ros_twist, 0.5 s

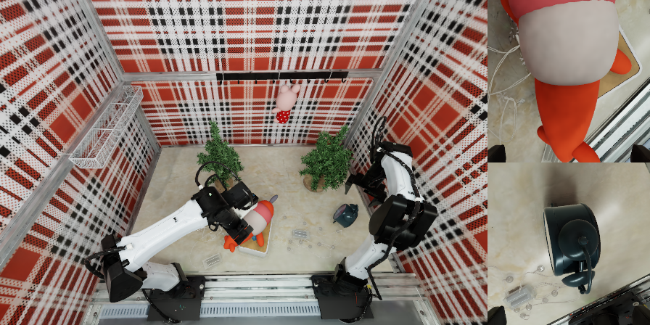R 277 -410 184, -10 6 -99, -64 -76 2, 87. L 157 78 199, 14 -22 -96, -75 -66 4, 87. Camera -121 55 879, 65 0 -76, -1 -100 0

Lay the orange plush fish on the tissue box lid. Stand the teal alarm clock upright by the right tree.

right_twist: {linear: {x: 0.002, y: 0.002, z: 0.002}, angular: {x: 0.00, y: -0.01, z: 0.00}}
right_gripper: {position: 0.087}
left_twist: {linear: {x: -0.001, y: -0.001, z: 0.000}, angular: {x: -0.01, y: 0.00, z: 0.00}}
left_gripper: {position: 0.087}
